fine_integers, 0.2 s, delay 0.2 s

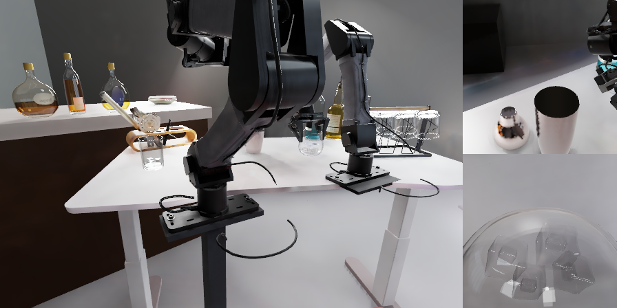R 231 -260 63, -40 5 -92, -13 -99 0, 92. L 215 113 325, 65 -74 -21, -75 -66 0, 92. Camera -427 393 276, 86 -42 -30, -44 -90 0
23051,-26023,6342,-30458,2006,6409,9200,21482,11346,32541,19151,-8723,15580,9200

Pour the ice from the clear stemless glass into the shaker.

23044,-26062,6332,-30470,2023,6423,5202,21476,11350,32531,19151,-8732,15555,9200
